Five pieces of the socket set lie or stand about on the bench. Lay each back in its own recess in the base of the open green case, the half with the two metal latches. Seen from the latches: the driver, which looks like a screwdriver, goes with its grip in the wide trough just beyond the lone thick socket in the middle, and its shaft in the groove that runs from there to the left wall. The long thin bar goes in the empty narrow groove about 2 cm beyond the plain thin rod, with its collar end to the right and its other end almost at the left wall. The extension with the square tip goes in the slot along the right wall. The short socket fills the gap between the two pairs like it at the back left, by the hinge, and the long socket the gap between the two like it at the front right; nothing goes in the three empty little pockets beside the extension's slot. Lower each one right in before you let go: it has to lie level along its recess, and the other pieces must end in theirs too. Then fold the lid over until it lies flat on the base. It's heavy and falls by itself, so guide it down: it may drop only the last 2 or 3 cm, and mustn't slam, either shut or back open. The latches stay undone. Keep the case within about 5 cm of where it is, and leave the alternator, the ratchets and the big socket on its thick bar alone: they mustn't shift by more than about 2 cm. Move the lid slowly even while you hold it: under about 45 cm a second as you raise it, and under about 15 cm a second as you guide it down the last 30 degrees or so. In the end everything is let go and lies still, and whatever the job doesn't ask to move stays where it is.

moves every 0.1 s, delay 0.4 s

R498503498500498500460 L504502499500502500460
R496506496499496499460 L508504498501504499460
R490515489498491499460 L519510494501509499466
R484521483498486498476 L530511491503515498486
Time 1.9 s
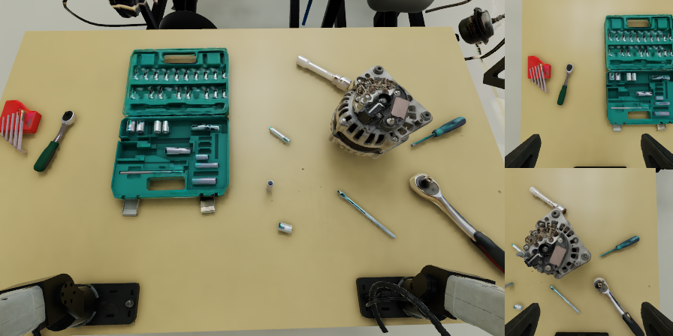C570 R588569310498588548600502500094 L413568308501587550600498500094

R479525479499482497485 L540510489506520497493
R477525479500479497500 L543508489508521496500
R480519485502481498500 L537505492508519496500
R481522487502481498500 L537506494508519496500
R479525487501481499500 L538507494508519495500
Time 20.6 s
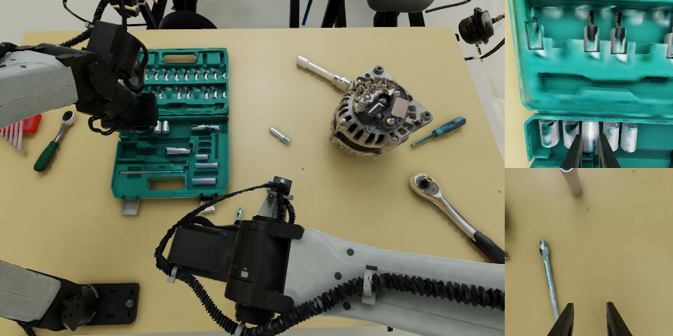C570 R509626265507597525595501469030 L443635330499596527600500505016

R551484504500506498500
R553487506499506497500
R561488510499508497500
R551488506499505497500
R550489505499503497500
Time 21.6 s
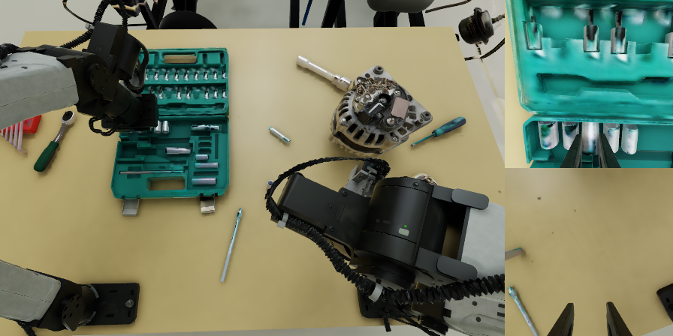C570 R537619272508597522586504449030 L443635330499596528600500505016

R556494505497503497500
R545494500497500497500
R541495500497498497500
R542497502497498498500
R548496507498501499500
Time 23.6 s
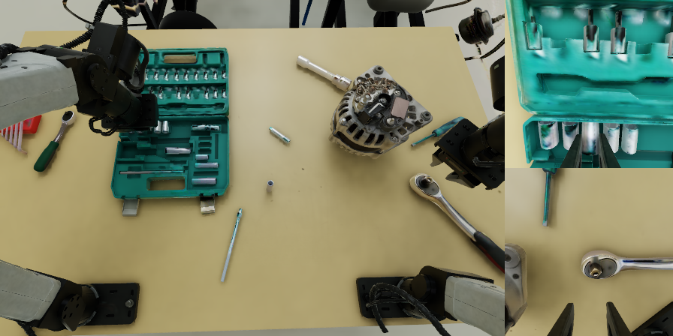C570 R594618298513599507562497422030 L443635330499596528600500505016

R529492535504504498500
R524492527504503498500
R523492528504504498500
R524492530504505498500
R525493532504506499500
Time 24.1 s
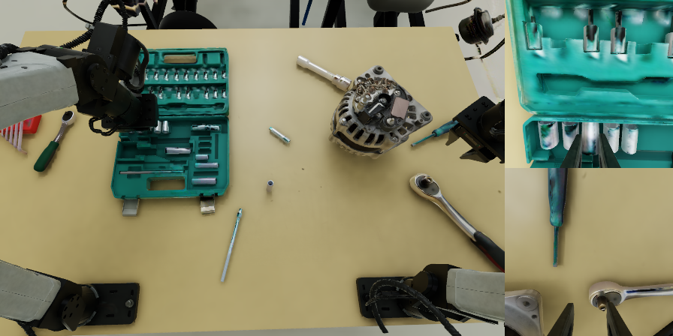C570 R605619309513599506557497418030 L443635330499596528600500505016

R522494525503506499500
R519493519503505499500
R516491516503505499500
R515492514503504499500
R513492510502504499500
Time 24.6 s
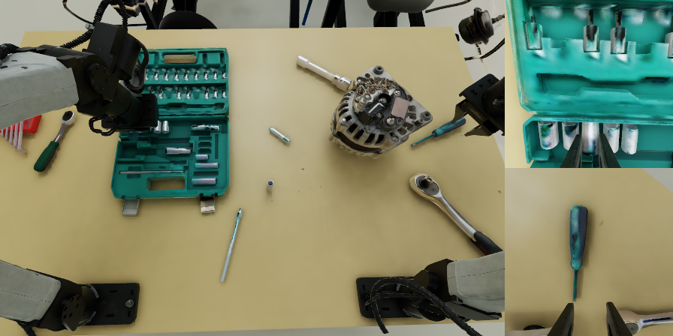C570 R613622322514599506552498415030 L443635330499596528600500505016

R511492506502504499500
R510491505502504499500
R509489503502503499500
R509491503502503499500
R509492502502503499500
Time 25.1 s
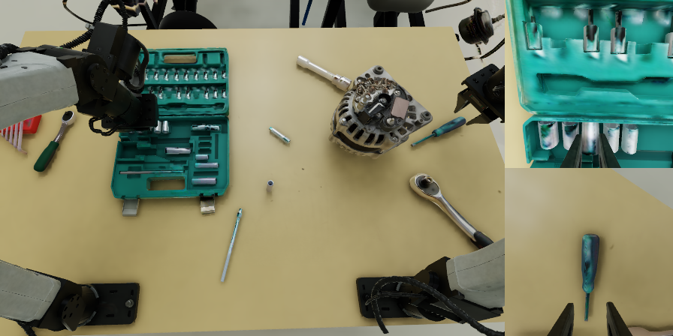C570 R617624330514599506549499413030 L443635330499596528600500505016

R509493502502503499500
R509492502502503499500
R508489501502502499500
R507487501503502499500
R506487500503502499500
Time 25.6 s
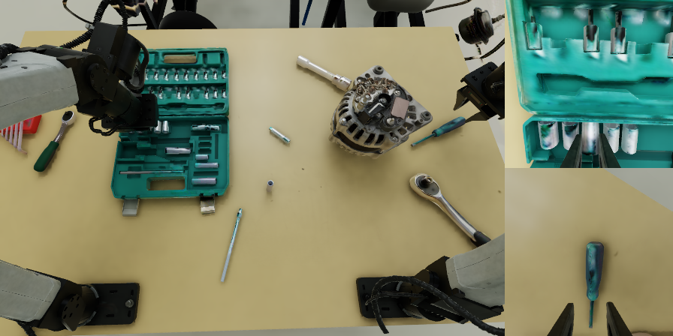C570 R619625332514599506548498412030 L443635330499596528600500505016

R506487499503502499500
R506487499503502499500
R506488499502501499500
R503488500
R501490499
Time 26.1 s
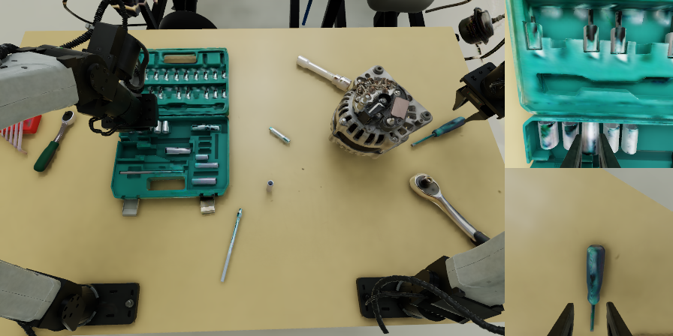C570 R619626332514599505547498412030 L443635330499596528600500505016

R499493497
R498494496
R498494496
R499495497
R499498498
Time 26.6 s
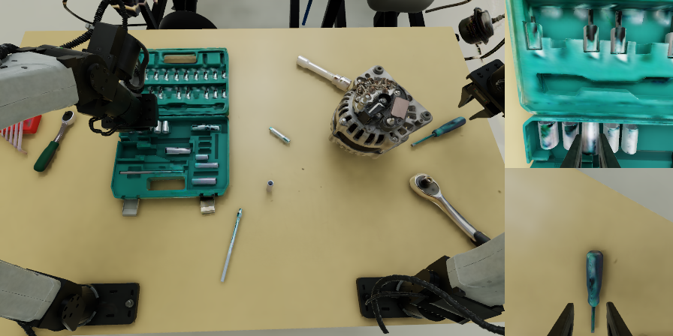C570 R621625333515599507546500411030 L443635330499596528600500505016

hold
R499502499
R499502499
R499502499
R499502500
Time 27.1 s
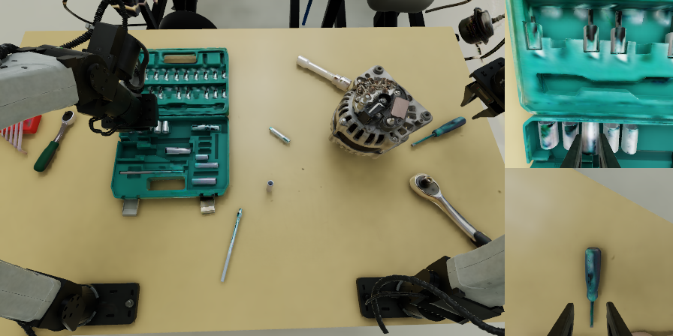C570 R621622332515599508546500411030 L443635330499596528600500505016

R499502500
R500502500
R500502500
R500502500
R500502500
R500506500500500500515 L500500500501500500514
R501510500500500500515
R503520501499501500508 L500500498
R506530502 L499502494498500501492
R508537504 L499499494498500500495
R509544506 L498496495498500500494
R509541507 L499487496
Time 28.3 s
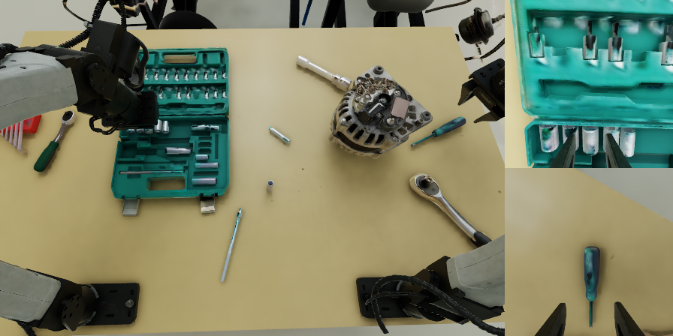C570 R621623331514599507546499411045 L443634332499595530600499505029

R507536507 L500478496
R506526507 L501469491497499500500
R506521507 L502459488
R505518505 L506459475496497499500
R504518504 L509463462494496498500
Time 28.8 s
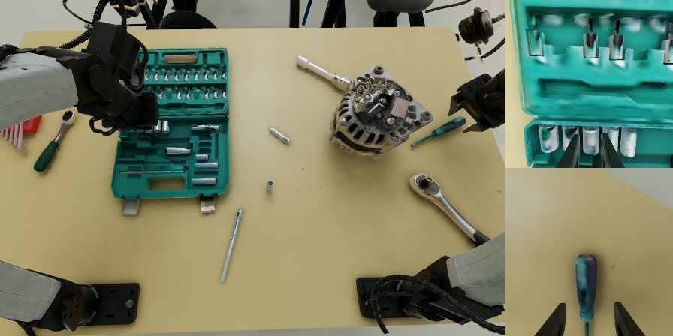C570 R621633330514599505545498411045 L443634331499595530600499505020

R503518502 L509474462492496498500
R503517501 L511482457490494498500
R503517501 L511488452488493498500
R503517501 L513490445487492497500
R503515501 L508492454489493498500
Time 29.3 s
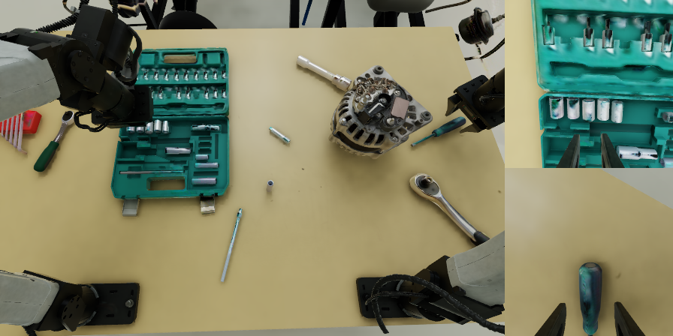C570 R622634332515599507545500411045 L445624327500596529600499506020

R502509501 L511493455488492498500
R501502502 L516494455486491498500
R501499501 L521494448484491498500
L514494457487492498500
L514493458487491498500
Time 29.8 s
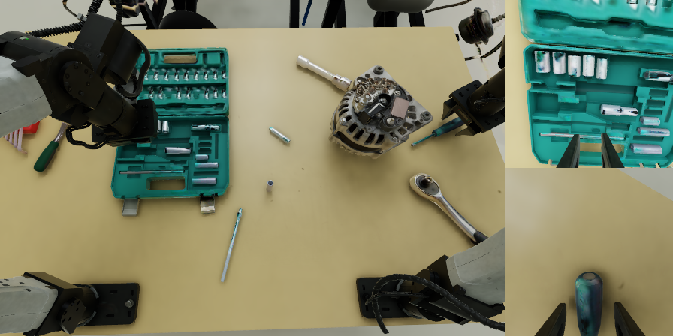C570 R622639332514599505545498411045 L450621314502598522599495511020

L518493458486490498500
L525493453484490499500
L518493461486492499500
L520492465486490499500
L524492468486489499500
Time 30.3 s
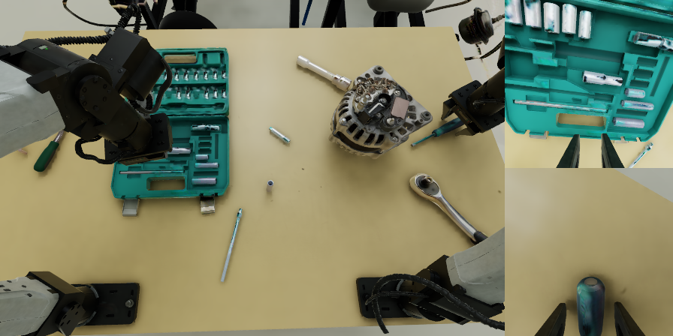C570 R623639332514599506545499411045 L459620304505599512598493517020

L532492465484489499500
L524494472486492500500
L524496474485490501500
L527496475484490501500
L536495473483490500500
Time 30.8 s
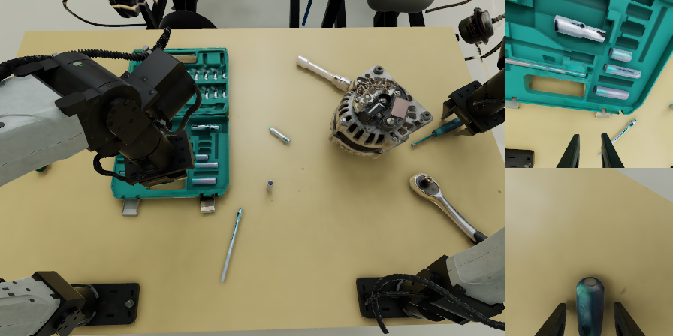C570 R623639332514599506545499411045 L470619292510599501596490525020

L526496476485492501500
L525496478485491501500
L528497481484490502500
L537497481483490501500
L526498482485492502500
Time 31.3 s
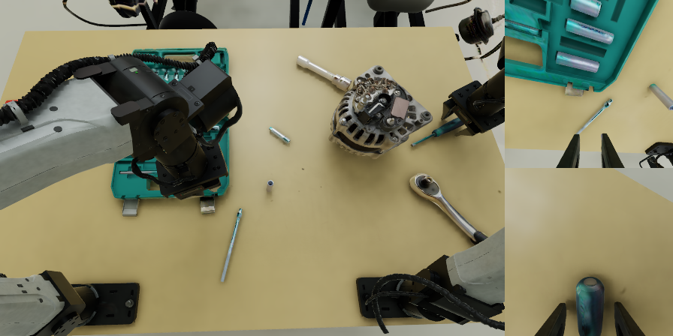C570 R623639332514599506545499411045 L484619286515598490594489532020

L525498485486492502500
L529498490486492502500
L536499493486493502500
L526500490486494503500
L519500489487495504500
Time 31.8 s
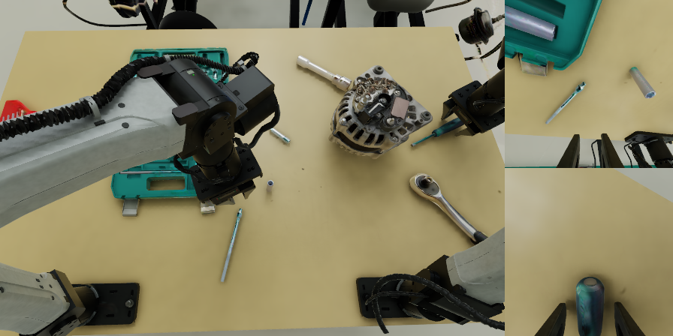C570 R623639332514599506545499411045 L498620282520596480591489540020

L514499489487495505500
L515499491488495505500
L512500489488496505500
L507501488489497506500
L504500488490497506500
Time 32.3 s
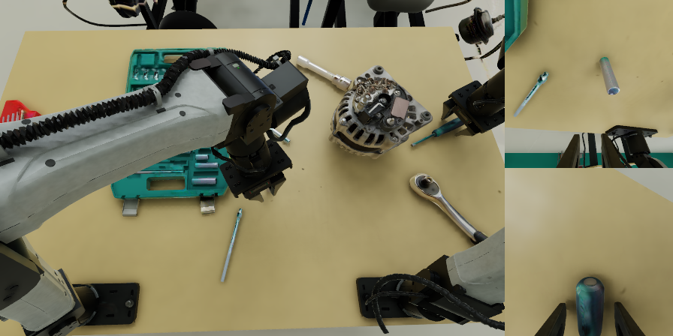C570 R623639332514599506545499411045 L511621284525593474588489546020

L501500488491498506500
L500500487491498506500
L501501488491498506500
L502501488490498506500
L503502489490498506500
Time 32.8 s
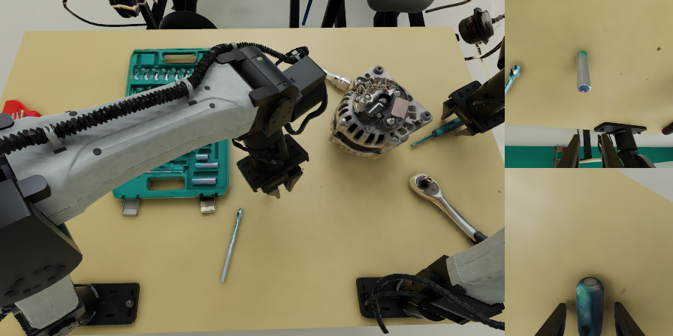C570 R623639332514599506545499411045 L518621285528592471586490550020

L500501488491498506500
L496501486492498506500
L494500486492499506500
L494500486492499506500
L494500486492499506500
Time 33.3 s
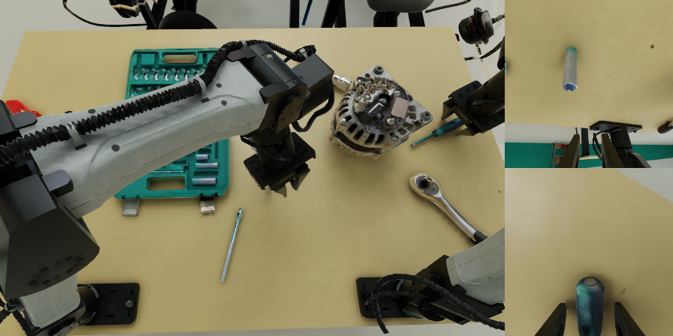C570 R623639332514599506545499411045 L521621286529591470586490551020

L493500487493499506500
L494501488493499506500
L494501491495500505500
L495501494496500504500
L496500496498500502500
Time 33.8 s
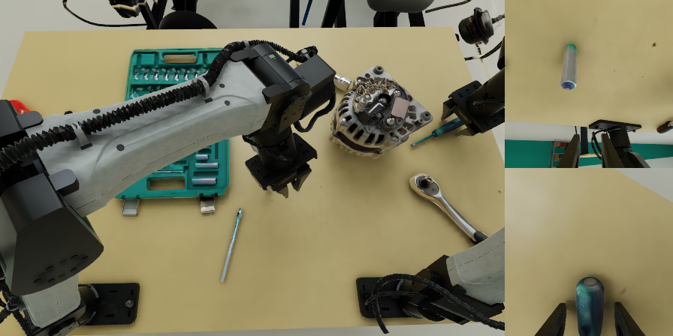C570 R623639332514599506545499411045 L521621285528590468585492552020

L498499498
L499499500
hold
hold
R500499501500500500495 L500500501501500500517
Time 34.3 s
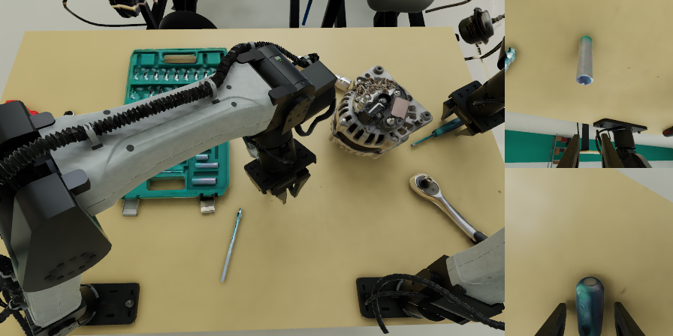C570 R623639332514599506545499411045 L520622282524590463585498552020

R500499501500500500495 L500500501501500500517
R500499501500500500492 L500500501500500500509
R500499501500500500492
R500499501500500500492
R500499501500500500492
